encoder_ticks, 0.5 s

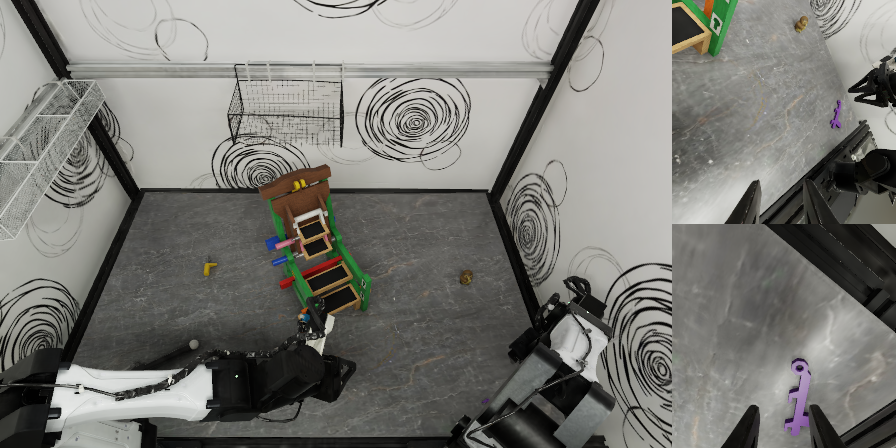R joints -48 80 48 -55 -4 7, 164 -465 68, 9 -1 -100, -81 -59 -7, 34. L joints -78 81 48 -6 -15 -57, 134 -77 162, 42 -69 -59, -37 -73 58, 32. Camera -125 -53 897, 64 -1 -77, -1 -100 1
1507,2953,2591,1428,2007,2126,34,1166,2965,2597,1982,1876,1398,32

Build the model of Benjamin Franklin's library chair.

1493,2956,2551,1421,2041,2176,34,1164,2975,2608,1967,1860,1388,32
